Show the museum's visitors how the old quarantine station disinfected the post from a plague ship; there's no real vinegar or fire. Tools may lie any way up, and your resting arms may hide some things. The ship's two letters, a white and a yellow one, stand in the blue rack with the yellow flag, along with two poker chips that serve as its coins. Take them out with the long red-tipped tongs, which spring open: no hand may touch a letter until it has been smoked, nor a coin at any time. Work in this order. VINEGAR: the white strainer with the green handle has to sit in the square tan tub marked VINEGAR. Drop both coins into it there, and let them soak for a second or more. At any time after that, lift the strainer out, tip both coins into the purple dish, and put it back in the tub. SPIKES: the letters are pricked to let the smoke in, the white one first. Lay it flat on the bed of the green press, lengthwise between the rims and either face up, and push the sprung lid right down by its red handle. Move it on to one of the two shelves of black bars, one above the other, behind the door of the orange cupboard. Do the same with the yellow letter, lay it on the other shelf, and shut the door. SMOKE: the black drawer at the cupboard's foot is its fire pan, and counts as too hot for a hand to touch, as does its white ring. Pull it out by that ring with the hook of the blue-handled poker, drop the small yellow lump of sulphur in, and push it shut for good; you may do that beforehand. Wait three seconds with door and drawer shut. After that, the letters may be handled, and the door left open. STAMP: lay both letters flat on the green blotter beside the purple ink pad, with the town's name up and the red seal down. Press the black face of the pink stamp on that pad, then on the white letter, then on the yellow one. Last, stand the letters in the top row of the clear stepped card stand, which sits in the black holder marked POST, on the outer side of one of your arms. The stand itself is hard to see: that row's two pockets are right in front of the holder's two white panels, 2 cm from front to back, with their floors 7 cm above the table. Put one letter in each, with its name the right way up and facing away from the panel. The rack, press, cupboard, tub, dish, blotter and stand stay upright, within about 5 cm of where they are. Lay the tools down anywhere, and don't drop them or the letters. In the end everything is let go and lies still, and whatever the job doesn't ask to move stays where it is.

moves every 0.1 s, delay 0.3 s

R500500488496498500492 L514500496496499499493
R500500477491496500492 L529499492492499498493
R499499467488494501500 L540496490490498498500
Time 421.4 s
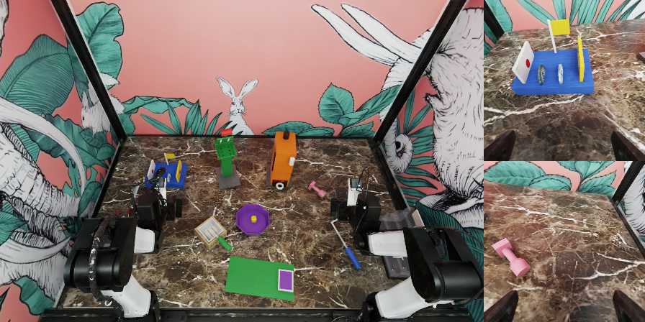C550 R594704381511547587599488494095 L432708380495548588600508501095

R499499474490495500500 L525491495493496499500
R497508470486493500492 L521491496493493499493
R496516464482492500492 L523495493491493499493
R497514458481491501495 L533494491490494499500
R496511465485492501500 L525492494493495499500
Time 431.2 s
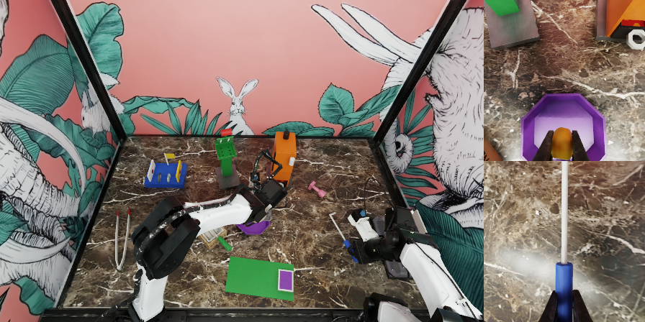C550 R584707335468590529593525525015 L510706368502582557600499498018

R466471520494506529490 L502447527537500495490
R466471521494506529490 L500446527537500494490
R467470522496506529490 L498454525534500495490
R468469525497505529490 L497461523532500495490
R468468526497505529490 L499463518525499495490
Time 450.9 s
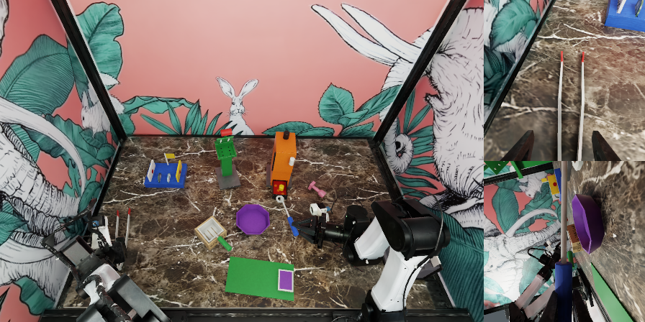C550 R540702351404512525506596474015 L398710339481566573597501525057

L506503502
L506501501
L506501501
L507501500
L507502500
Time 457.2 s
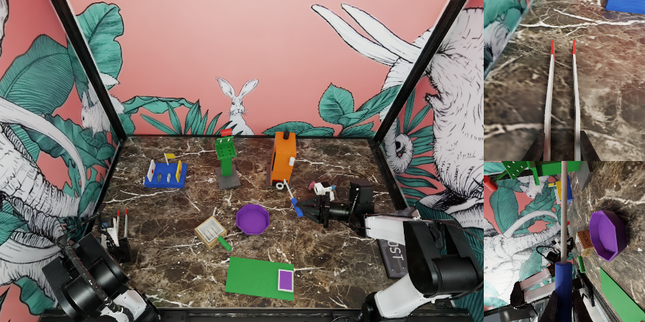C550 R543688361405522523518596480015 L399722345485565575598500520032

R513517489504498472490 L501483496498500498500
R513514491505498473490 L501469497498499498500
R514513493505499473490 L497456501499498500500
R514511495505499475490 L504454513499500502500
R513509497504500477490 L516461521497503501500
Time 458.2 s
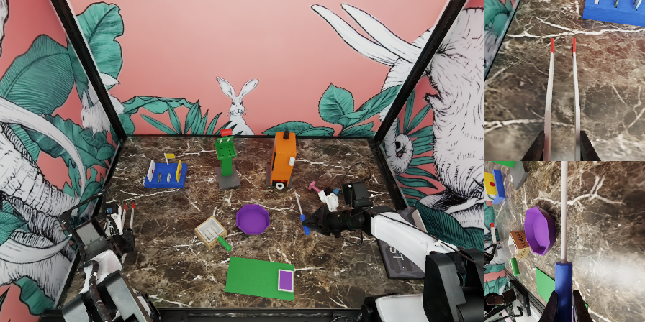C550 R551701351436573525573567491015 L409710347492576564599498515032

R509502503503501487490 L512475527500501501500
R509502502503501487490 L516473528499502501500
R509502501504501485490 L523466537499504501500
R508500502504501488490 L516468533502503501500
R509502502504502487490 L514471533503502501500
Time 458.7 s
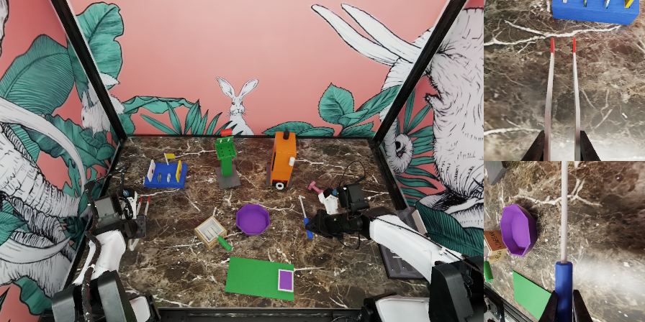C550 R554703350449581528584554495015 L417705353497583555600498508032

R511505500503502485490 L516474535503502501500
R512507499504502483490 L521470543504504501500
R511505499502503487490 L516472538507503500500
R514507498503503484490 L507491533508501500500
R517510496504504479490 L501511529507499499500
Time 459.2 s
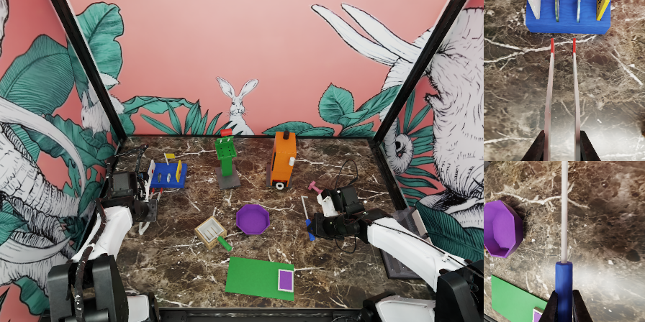C550 R555704349463587532592540500015 L426699362500588547600499501032

R516512494505503476490 L500510528507499500500
R517513495506504475490 L500501525509500500500
R515519500506505480490 L500488523512500500500
R512524504505505485490 L501484523513500500500
R510521507504506490490 L501485521512500500500
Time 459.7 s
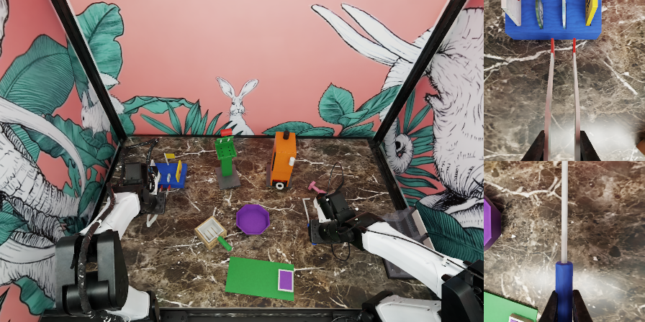C550 R558707346484591537599515506015 L429703367502591542600498499032

R507519508503506494490 L501485520511500500500
R504515508503506497490 L501486518510501500500
R504516506502505499490 L501488515509501500500
R503516504501504499490 L500490512507501500500
R503513504501504499490 L500492508505500500500
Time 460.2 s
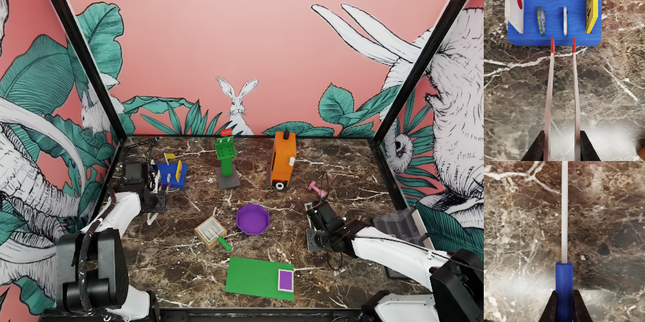C550 R560714346496592540600502506015 L429702370501589546600499500032

R502509505501504499490 L501494504503500500500
R503509504501504499490 L501496502
R504510501500504499490 L501498501
R506512499500504499490
R506511499499504499490
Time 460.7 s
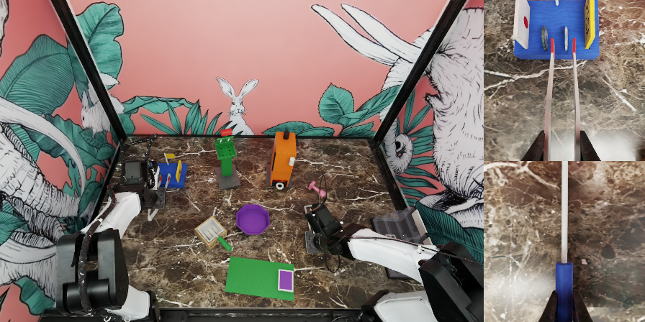C550 R560718346497592540600501505015 L429700373501586551600499500032

R504508501500504499490
R503505503500504499490
R503504503500504499490
R504504502500504499490
R504504502499504499490
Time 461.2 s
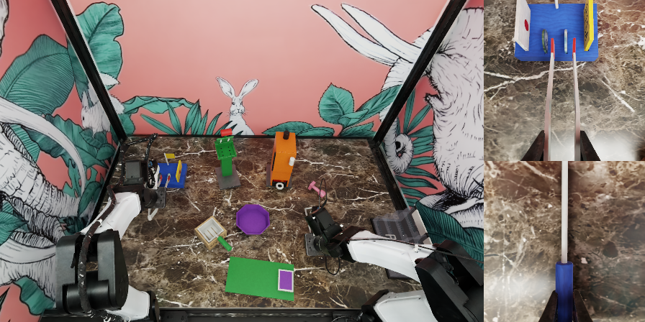C550 R561720345497592540600501505015 L429700373501585552600499500032

R504504501500504499490
R503502501500503499490
R502501500
R502501500
R502501499
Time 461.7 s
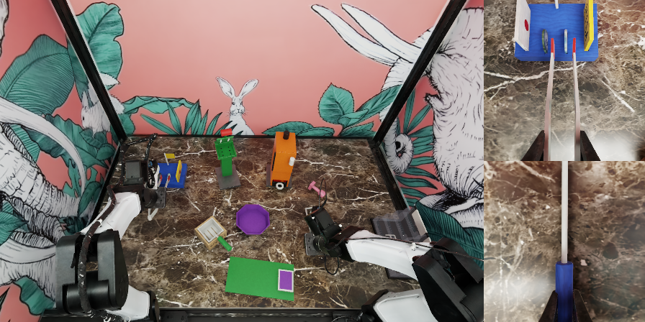C550 R561721346498591540600501503015 L429700373501585552600499500032

R502501499
R502501499
R501501499
R501501498
R501501498499500499535 L500501507500501500500
R502501499499500499535 L500502515501501501500
R501501499499500500526 L501506520
R498499500 L501509523501501501500
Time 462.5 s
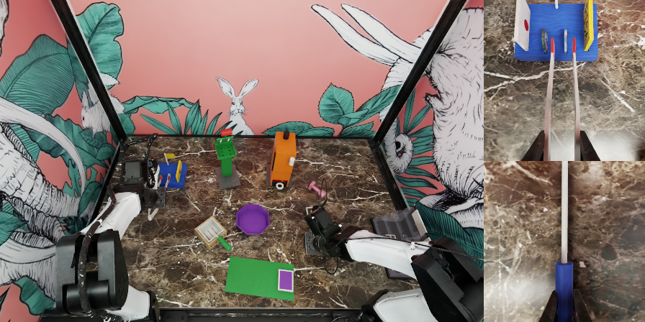C550 R562721346499591541600500502023 L429700373501585552600499500032

R498499500 L499508521
R498499500 L498506519
R497499500 L497503516503500502500
R497499499 L497502515
R498486496 L497500513
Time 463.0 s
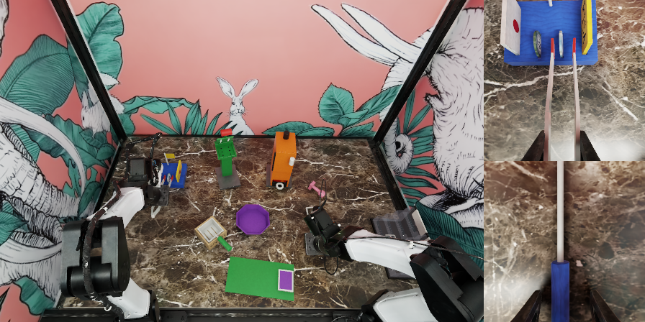C550 R562722345500592540600499501049 L430704377502587550600499498032

R500472493499500500500 L497499511
R498458496502499501500 L497498509
R494449503505499502500 L496497508
R494457502505499502500 L496498508
R492463510508498501500 L497498507501499501477
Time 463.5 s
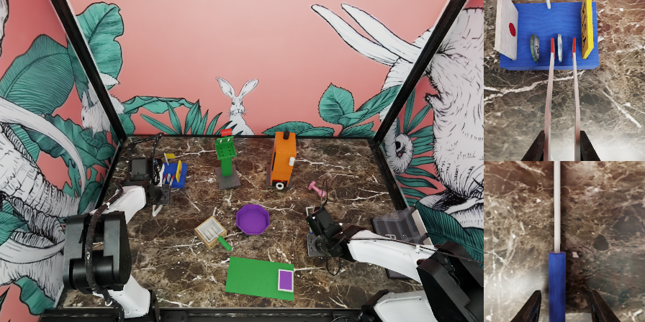C550 R563716344500592539600499502049 L431705379502586551600499497032

R490466518513497501500 L497499504500499501477
R487465526516496502500 L498500501500500500487
R483461534521495503506 L500500500500500500489
R480457542525494504506 L500500500500500500489
R480460540524495504500 L500500500500500500489
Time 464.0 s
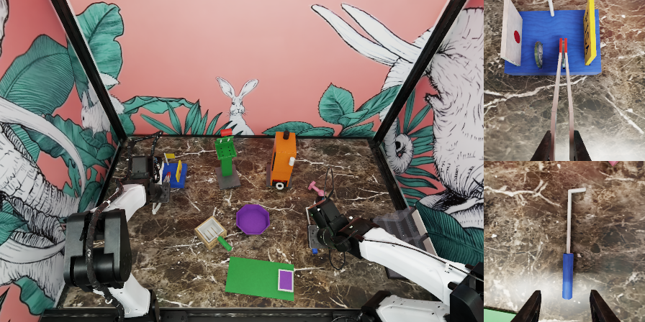C550 R560705346496589545600502504049 L430705381501586552600500498021

R479458544525495504500
R477457547527494504500
R479461543524495503500
R480458543525495503505
R480453545527495504505
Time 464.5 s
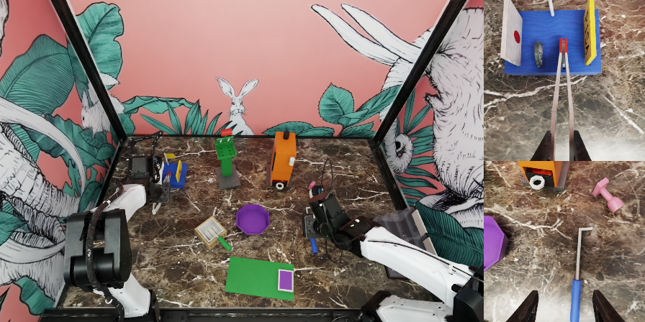C550 R555696355490579560599503512054 L430705381501586552600500498021

R481453543526496505500
R478448546529495506500 L500490496
R475443549531494507500 L501480493498500500490
R475442553532494507506 L501472492
R475442553531494507506 L501467491
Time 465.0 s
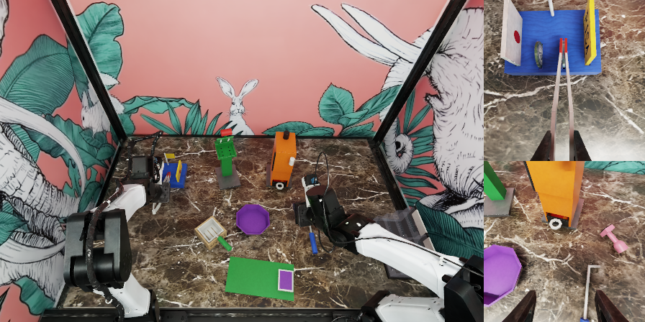C550 R548688367482564575598502521059 L430705381501586552600500498021

R478453550524496507500 L501466483498501499490
R482464546518498506500 L501468476497501499490
R487469533514499505500 L509473465495504498490
R491472521512499505500 L517476458493508496490
R493471512511499505500 L519481458493509495490
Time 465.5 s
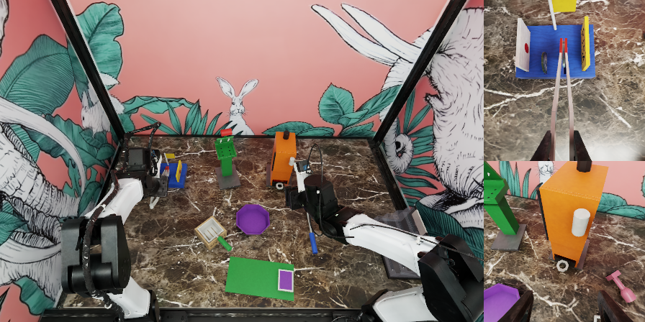C550 R541681383477547585596499527064 L430694381501586552600500498021

R494471511510499505500 L523486456491510494490
R495473510509499505500 L528489455490512493490
R495473510509500505500 L531491452489513493490
R496475509509500504500 L533490451488514492490
R497481507507500503500 L532490449488514492490
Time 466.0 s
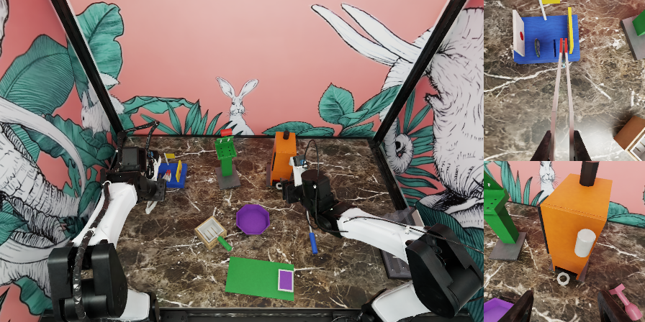C550 R540681386476545586596499527064 L434687370507588548600496492021

R499488504504500502500 L532490450488513491490
R500494502 L532490448488513491490
R500498500 L532489448488513491490
L531489448488513491490
L532489449488513491490
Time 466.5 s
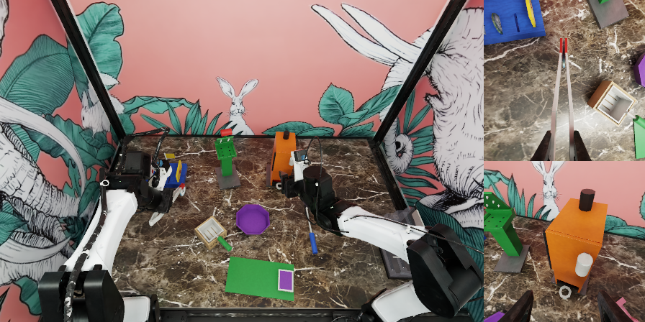C550 R538675388474538589596500528064 L444683356520591536597487479021

L532488449488514491490
L529489453489513492490
L524499458490510493490
L518508463491508494490
L514513469491506495490
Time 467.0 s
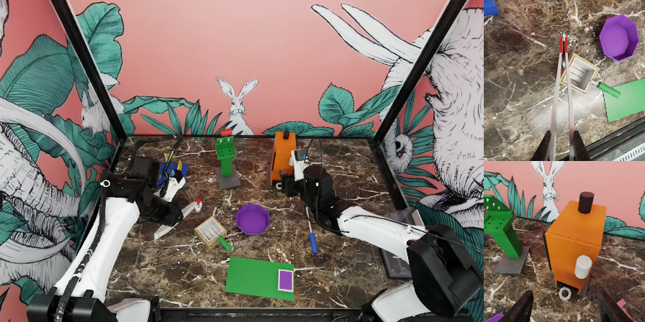C550 R538674389474537589596500528064 L456678342532592523591477466020

L508519474490503497490
L505519481491502498490
L503518484492501498490
L503517487494501498490
L503516488494500498490
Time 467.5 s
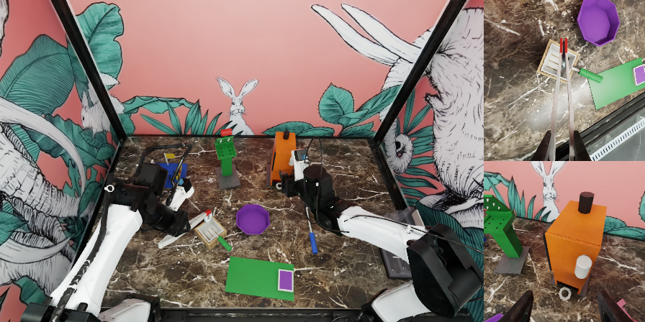C550 R538674389474537589596500528064 L461679335537591516587472460020

L502516489494500498490
L502516489494500498490
L502515489494500498490
L503513488494500499490
L503510488494500498490
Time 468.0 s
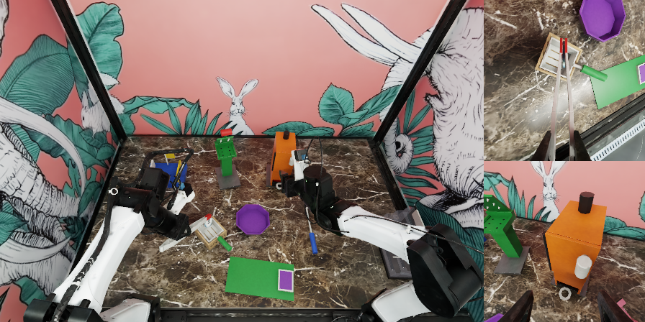C550 R538674389474537589596500528064 L461684334537592515587471460020

L502509488494500498490
L502509487494500499490
L502509487494501499490
L502507488494500499490
L502503491496500499490
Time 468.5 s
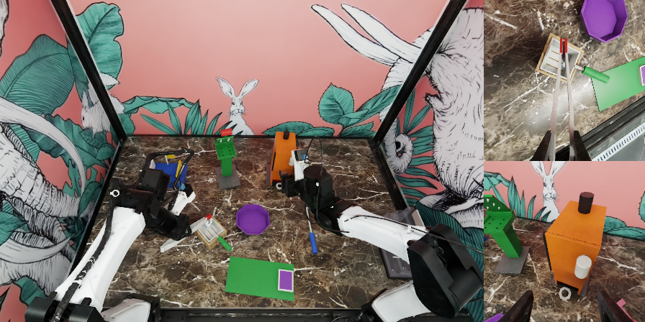C550 R539674388474538589596500528064 L461685334537592515587471461020

L501501493497500499490
L500501495
L500500497
hold
hold
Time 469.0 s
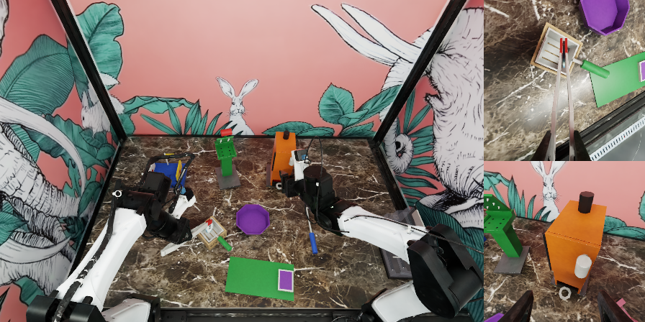C550 R539674388474538589596500528064 L461687332538592510587468462020

hold
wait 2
R499500507 L499505502501501500490
R497500515 L499511504
R495500522 L499517505
R494501527500501500500 L499518507503502500490
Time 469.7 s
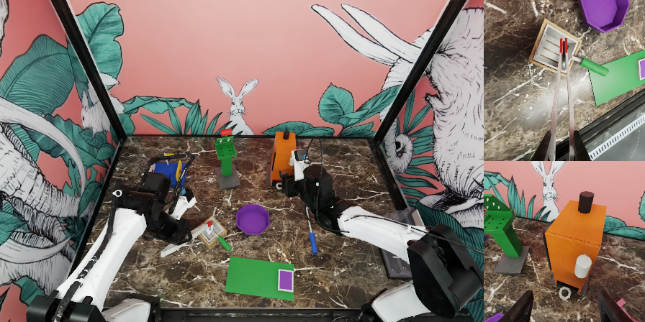C550 R539674388474538589596500528064 L461687331538592509587468462020

R489505513 L499519508503502500490
R485506499499501500500 L499519509503502500490
R486504488 L499516508
R486504482 L498513507502502500490
R486505481 L498507507
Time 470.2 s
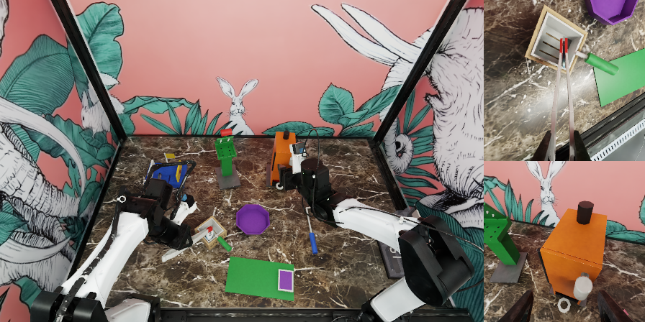C550 R537673394475537590596501526064 L461693330538592507587467462020

R483506479498500500500 L498504507
R492508477 L499502506
R502510474497501499500 L499502505
R519508483498501499500 L499502505501501500514
R529505495 L499502505501501500510
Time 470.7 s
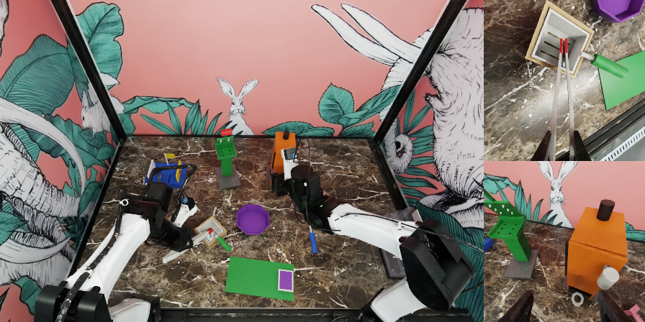C550 R529673387473537589596501528064 L461697330538592508586467461020

R525505514 L500502504501500500506
R518507527499501499500 L500501503
R499509528
R484506529500499499500
R471502513
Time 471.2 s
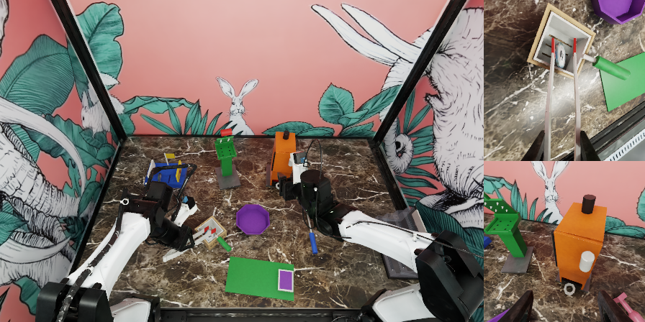C550 R538672385476537590597502525064 L461697331538592508586468461032

R464501498501500500500
R458501489 L499485497499500501500
R458502490500501500500 L499470495
R475505497499503499500 L499469496
R480507504498504499500 L496466504502500501500
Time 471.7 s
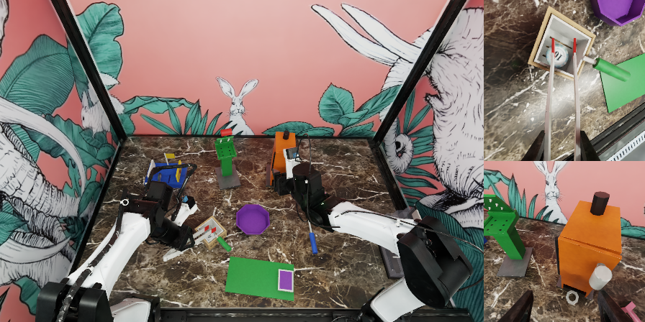C550 R531675389475539589596500527064 L461697332539592509586468460032

R481507510498504499500 L493468507503499502500
R482506511499503499500 L483477517506496504500
R487508508 L475488526508493506500
R493509506 L468499530508491508500
R495508505 L475499527508493507500
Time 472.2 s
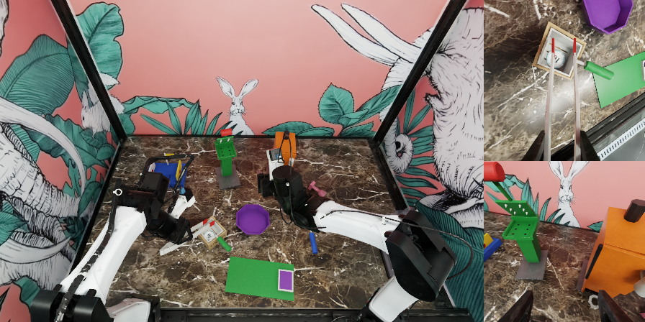C550 R519673388474538589596501527064 L460687334538592511586469460032

R495507504 L473498531510493508500
R496507503 L470497534511492508500
R496507503 L464498538512490509500
R505505493 L461498541513489510500
R515502483500501500500 L461497542513488510500
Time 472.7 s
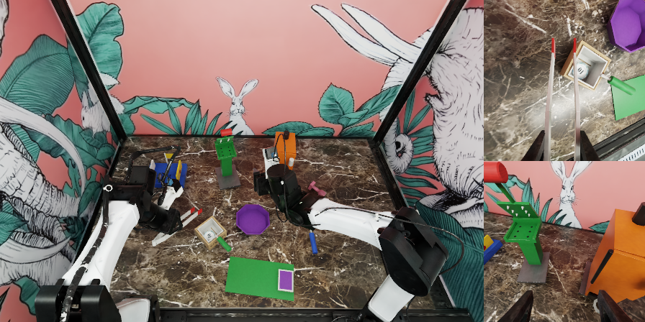C550 R517674389475538589596500527064 L449688343531593521592476470032

R523498475 L460497542513488510500
R528497469 L460497542513488510500
R527494470501502501500 L459495543514487511500
R526499470 L460494543514487511500
R520498465499502499500 L461495543514487510500
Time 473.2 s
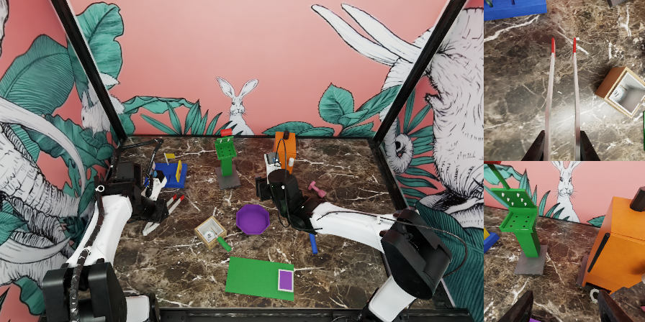C550 R520676385477540589597499526064 L437692354521592533597485481032

R515496460 L463496542513488509500
R510493460 L466496539512489508500
R511498473 L475493531510491507500
R510502479498502498500 L484492525509494505500
R508504482498502498500 L490493520507496504500
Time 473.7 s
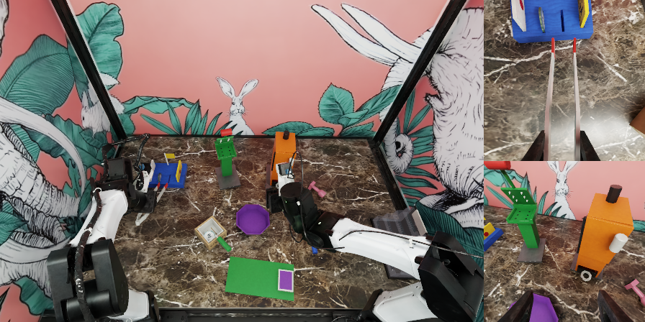C550 R526672373476539589597500526064 L425695365508590543600495492032

R505502480499500498500 L493496517506496503500
R505499482 L494498515505497503500
R506500485500501499500 L496498513504497503500
R506502488 L496499511503497503500
R506503489499500499500 L496500509503497503500
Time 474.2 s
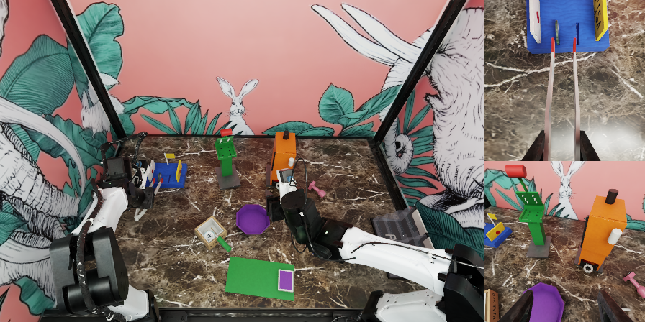C550 R525668364475538589596501527064 L422697371504588547600498495032

R506502489 L497500509503497502500
R506499489500500500500 L498500509503498502500
R505500490 L498500508502498502500
R506503493 L498499507502498502500
R507505496 L498498507502498502500
